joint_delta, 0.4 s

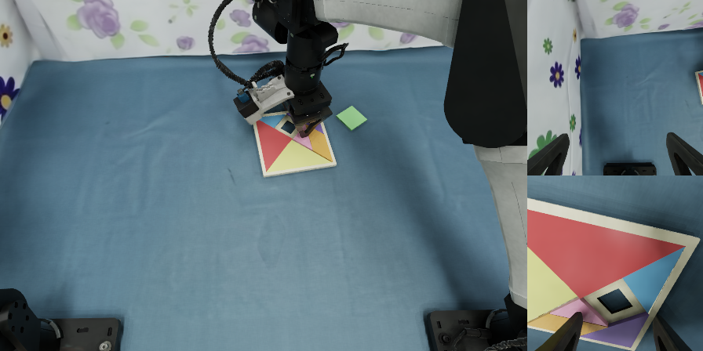R joints 34 138 115 -69 -1 -76, 373 -52 18, -5 -2 -100, 94 34 -5, 66. L joints 12 78 99 -85 6 12, 277 351 316, 46 -1 -89, -2 -100 0, 94. Camera -5 31 497, 47 -3 -88, -2 -100 3

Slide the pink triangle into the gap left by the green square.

R497551573457487603480
